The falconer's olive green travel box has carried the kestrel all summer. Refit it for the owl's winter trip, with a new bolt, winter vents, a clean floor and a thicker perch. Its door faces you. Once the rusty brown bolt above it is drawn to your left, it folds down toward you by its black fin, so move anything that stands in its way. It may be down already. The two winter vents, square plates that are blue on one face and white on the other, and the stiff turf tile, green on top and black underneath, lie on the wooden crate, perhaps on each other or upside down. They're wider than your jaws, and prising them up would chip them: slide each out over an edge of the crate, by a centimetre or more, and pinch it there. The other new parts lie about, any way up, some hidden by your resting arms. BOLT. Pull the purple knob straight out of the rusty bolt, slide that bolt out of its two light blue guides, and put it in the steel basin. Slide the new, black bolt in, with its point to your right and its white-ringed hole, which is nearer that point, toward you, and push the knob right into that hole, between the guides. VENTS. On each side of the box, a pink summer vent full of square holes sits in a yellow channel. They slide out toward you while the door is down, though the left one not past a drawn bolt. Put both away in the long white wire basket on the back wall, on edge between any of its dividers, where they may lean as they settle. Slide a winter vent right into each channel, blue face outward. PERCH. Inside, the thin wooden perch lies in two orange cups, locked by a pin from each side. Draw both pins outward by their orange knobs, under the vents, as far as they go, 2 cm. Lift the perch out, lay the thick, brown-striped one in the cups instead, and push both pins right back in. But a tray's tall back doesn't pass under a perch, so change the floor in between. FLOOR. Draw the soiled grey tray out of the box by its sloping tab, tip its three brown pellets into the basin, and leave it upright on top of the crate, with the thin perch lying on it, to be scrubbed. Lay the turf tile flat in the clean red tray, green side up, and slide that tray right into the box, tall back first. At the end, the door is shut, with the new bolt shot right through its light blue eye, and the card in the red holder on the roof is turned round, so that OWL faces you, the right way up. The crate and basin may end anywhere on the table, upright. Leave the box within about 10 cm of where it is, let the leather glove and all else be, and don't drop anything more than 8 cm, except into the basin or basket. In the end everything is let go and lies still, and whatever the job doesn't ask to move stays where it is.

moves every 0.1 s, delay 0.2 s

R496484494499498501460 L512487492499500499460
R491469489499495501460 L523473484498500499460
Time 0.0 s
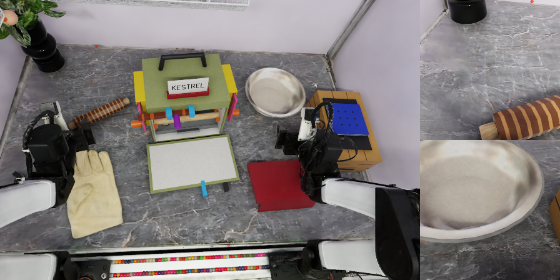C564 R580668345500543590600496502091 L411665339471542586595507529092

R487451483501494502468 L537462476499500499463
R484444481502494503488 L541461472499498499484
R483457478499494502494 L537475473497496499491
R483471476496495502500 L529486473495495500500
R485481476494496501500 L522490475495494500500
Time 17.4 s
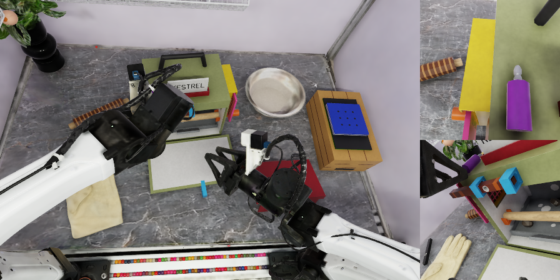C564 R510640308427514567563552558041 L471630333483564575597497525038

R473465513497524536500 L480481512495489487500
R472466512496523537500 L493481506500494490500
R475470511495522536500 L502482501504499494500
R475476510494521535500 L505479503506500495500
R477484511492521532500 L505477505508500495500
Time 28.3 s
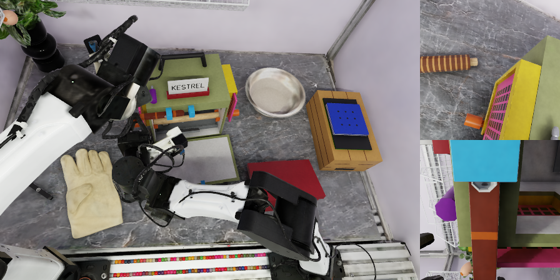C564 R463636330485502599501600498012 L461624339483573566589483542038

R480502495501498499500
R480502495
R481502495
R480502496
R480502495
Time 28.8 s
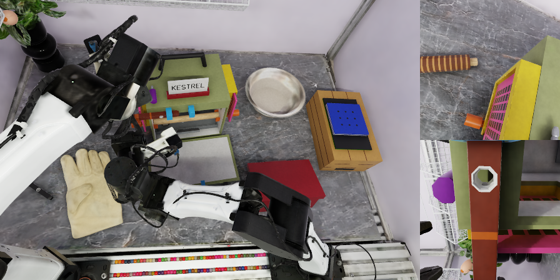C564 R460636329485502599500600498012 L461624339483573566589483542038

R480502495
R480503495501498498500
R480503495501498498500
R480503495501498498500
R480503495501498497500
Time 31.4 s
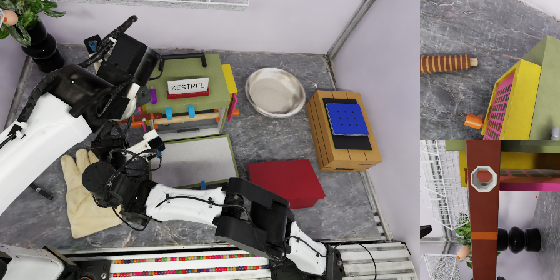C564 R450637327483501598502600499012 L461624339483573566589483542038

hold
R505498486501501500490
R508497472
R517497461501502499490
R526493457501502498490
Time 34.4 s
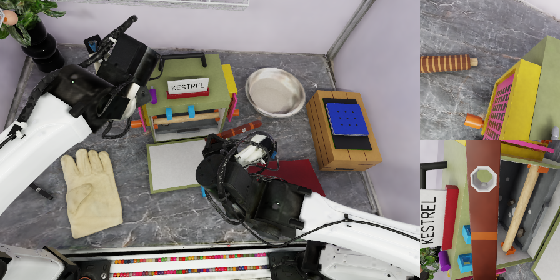C564 R512630315481544588529588462012 L461624339483573566589483542038

R529504523485492496490
R527506523485492497490
R525507524484492498490
R523511525484492498490
R521516526483491498490
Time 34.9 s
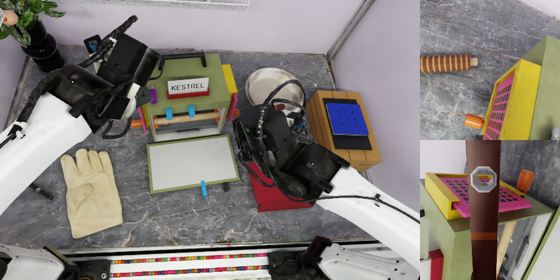C564 R526631326483559579531579448012 L461624339483573566589483542038

R520519525483491498490
R520518526483492499490
R519519526484493500490
R519521526484494500490
R519523525484494500490
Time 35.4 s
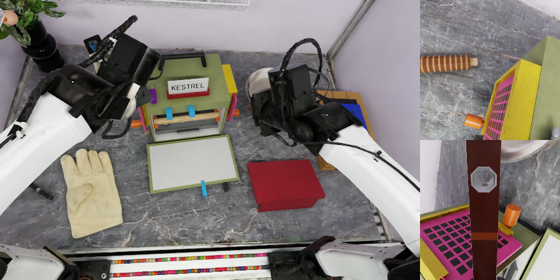C564 R538635341481576563533565432012 L461624339483573566589483542038

R518526525484495501490
R518527524484496501490
R518529524484497501490
R517532522484499501490
R517535521484500500490
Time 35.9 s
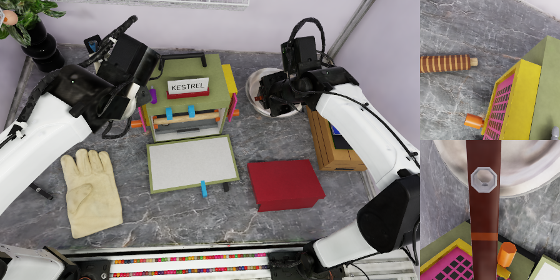C564 R546644354479586546534551421012 L461624339483573566589483542038

R517537519484500500490
R512527510488500500490
R512528509488500500490
R511528509489501500490
R511530514489502500490
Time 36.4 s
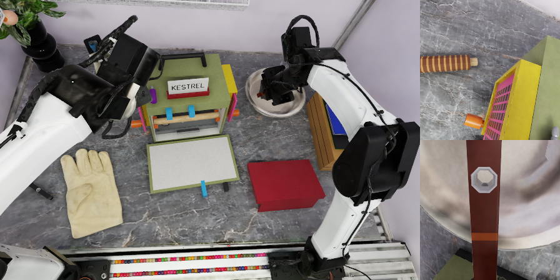C564 R552655364480593531532536412012 L461624339483573566589483542038

R512532511489502500490
R510529505490502500490
R508522502492501500490
R506518501493501500490
R506516501494501500490
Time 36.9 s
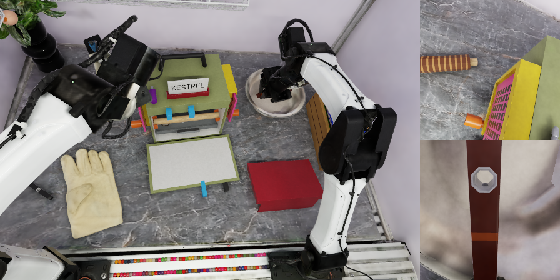C564 R554664371480595523529528409012 L461624339483573566589483542038

R506516501494501499490
R507517499494501499490
R507516499494501499490
R507517499494501500490
R507515499495501500490
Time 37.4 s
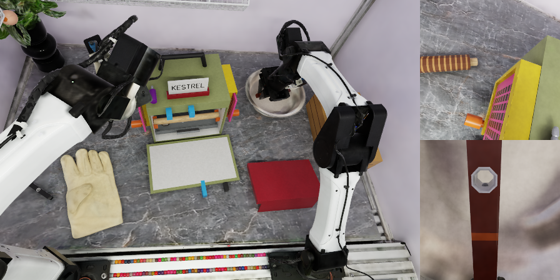C564 R555668373480596520529525408012 L461624339483573566589483542038

R506512497496501500490
R505510495496501499490
R504509495496501499490
R504509495496501500490
R504508496496501500490
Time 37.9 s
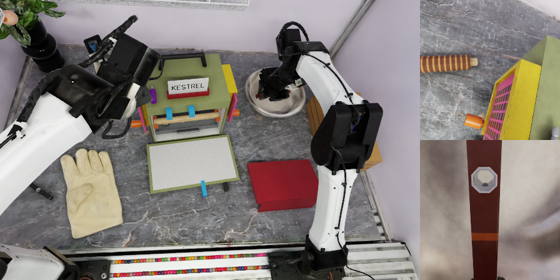C564 R555670374480596518528524407012 L461624339483573566589483542038

R504508496497501500490
R503506497
R502503498
R501502498
R500502498
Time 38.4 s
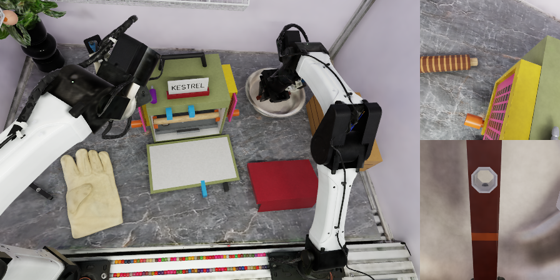C564 R556671373480597516528521406012 L461624339483573566589483542038

R500502498
R500502498
R500502498
hold
hold
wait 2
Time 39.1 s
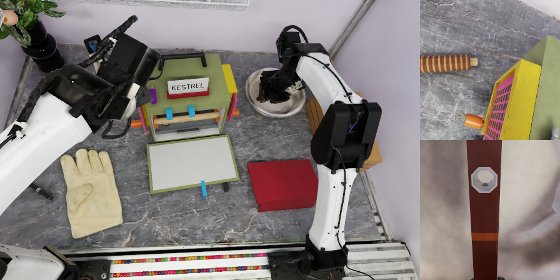C564 R556672373481597515528520406012 L461624339483573566589483542038

R500499501500500500530 L503506487506502504475
R500499501500500500530 L506511474511504507475
R500499501500500500523 L506510471513504508486
L508504476519504508500
L508504481523503508500
L505504487519502507500
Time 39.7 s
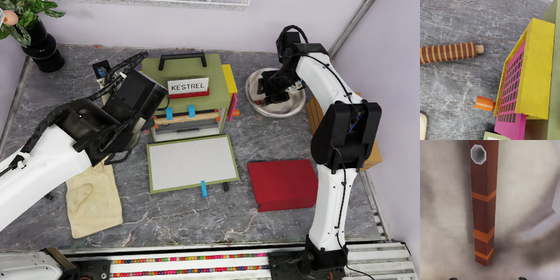C564 R556672373481597515528520406040 L462630329482569570593488536014

R502487497499499499500 L508506490521503508500
R504476492498498499500 L510507494524503508500
R500471490503493496473 L510516495526504511500
R497473489509488493473 L512517501528505511500
R494478484513484491485 L510515515529504509500
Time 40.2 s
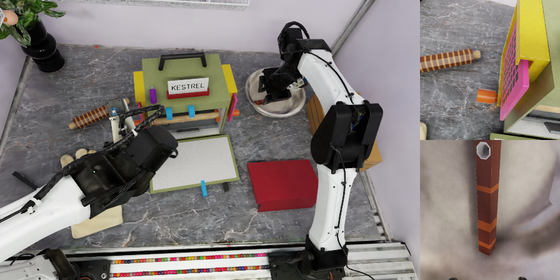C564 R557668373481597515528520406035 L465639320481551584597494525014

R491474486519481489500 L510514523529504508500
R490472497519484491500 L512503522523503504500
R489474501521484491500 L510491517518502500500
R490478501522483490500 L506481512514500497500
R490482491522482488500 L503479508510499495500
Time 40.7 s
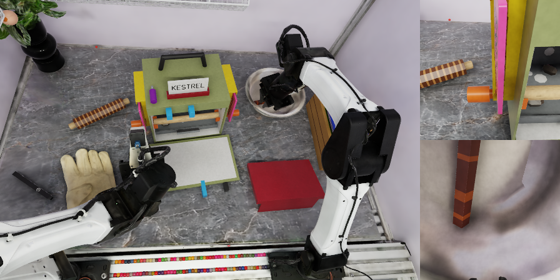C564 R555665364485597519545524414014 L468653322483529594598507516014

R487477490524480488500 L501487505506499497500
R486472494528480487500 L499494503503499499500
R486470497530480487500 L498497502
R486470497530481487500 L498499502
R486470497530482487500
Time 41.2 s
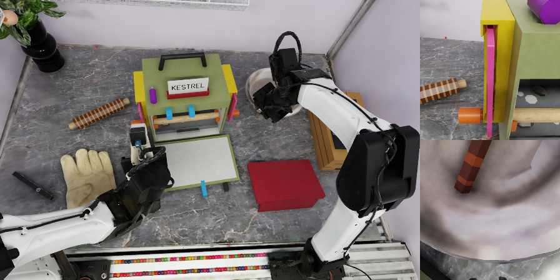C564 R551665355489594533566532432014 L469648324484520597599502516014

R486470495530483487500 L500503500
R486470493530484487500 L500504500
R486470492530485487500 L500503499
R486470491530485487500 L500502499
R485470491530486487500
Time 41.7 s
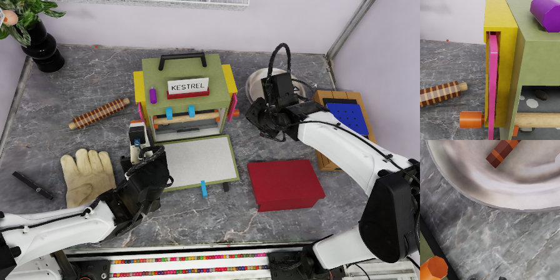C564 R546662346491584554584536459014 L469648325483519597599502517014

R485469490530487487500
R485468491530488487500
R486468491530489487500
R487468492531490488500
R487468492531491489500
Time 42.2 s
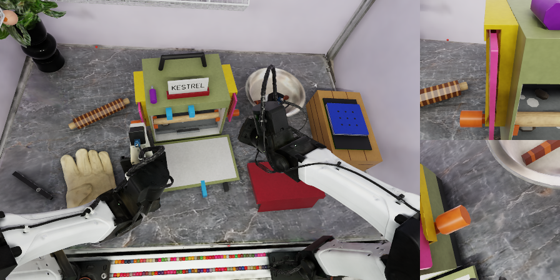C564 R541660338489571569594530484014 L469648325483519597599502517014

R487467494532492489500
R487466497531493490500
R491467502527496494500
R492468504525497496500
R492470504524498497500
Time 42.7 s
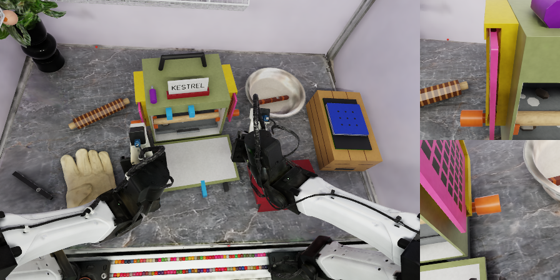C564 R535658331486552585599513508014 L469648325483519597599502517014

R490474501522497497500
R491479503521497497500
R492480506520498497500
R493480507520498498500
R493479506519498499500
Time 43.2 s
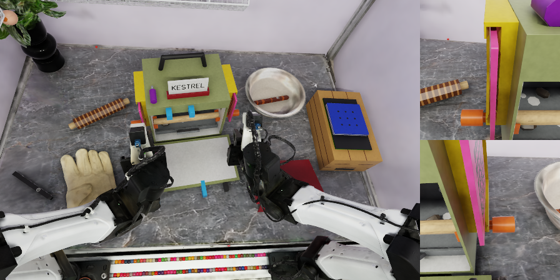C564 R532655332484537591599504516014 L469649325483520597599503517014

R495477504516499501500
R497477502513500503500
R499478500510500504500
R500482498508500504500
R500486497506501503500
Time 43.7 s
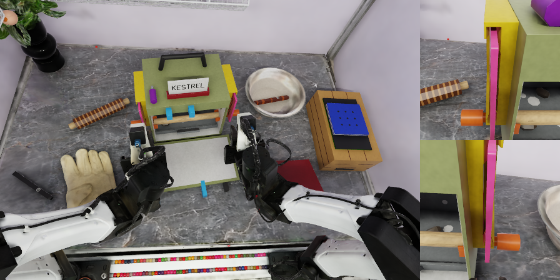C564 R530654335483525595598496519014 L469649325483520597599503517014

R500487497506501503500
R500488498505501503500
R501489499504501503500
R501491500503500503500
R500493500
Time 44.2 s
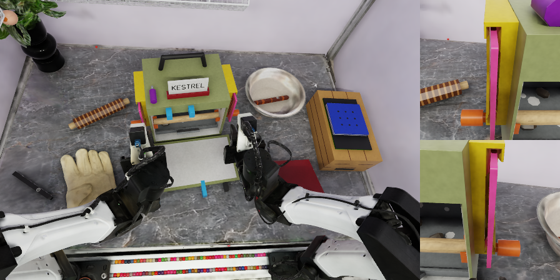C564 R530652334483522596598496519014 L469649325483520597599503517014

R500497500
hold
hold
hold
hold
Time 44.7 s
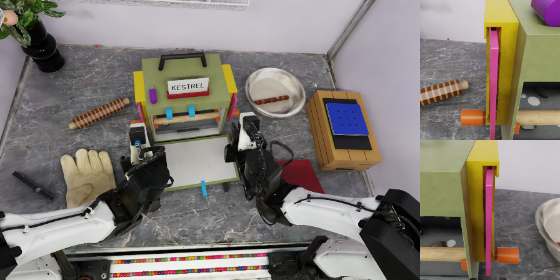C564 R530650335482519597598498518014 L469649325483520597599503517014

R498501506 L502499507501501499500
R496500512501499501500 L504497514502503498500
R494500517 L503497519502503497500
R494499521 L503499521502502498500
R493497521 L504500519
R494496518 L506498518
R493498516 L506495518502502500500
R494500515 L505494518
